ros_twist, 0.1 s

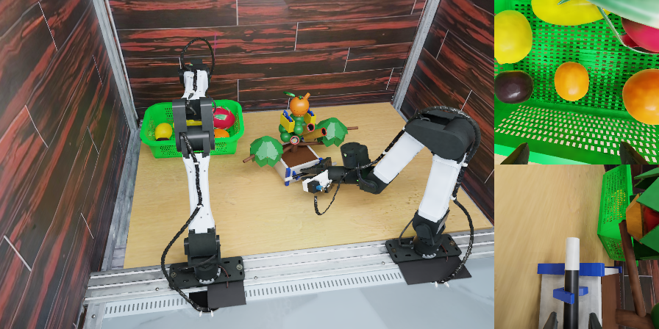R 283 -26 62, 51 77 -39, 47 14 87, 23. L 501 324 143, 31 18 -94, 5 -98 -17, 76. Camera -462 256 835, 72 -9 -68, -12 -99 0

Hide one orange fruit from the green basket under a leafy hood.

right_twist: {linear: {x: -0.064, y: -0.110, z: 0.051}, angular: {x: 0.01, y: 0.13, z: -0.05}}
right_gripper: {position: 0.024}
left_twist: {linear: {x: 0.037, y: 0.062, z: -0.080}, angular: {x: -0.49, y: -0.10, z: -0.32}}
left_gripper: {position: 0.077}
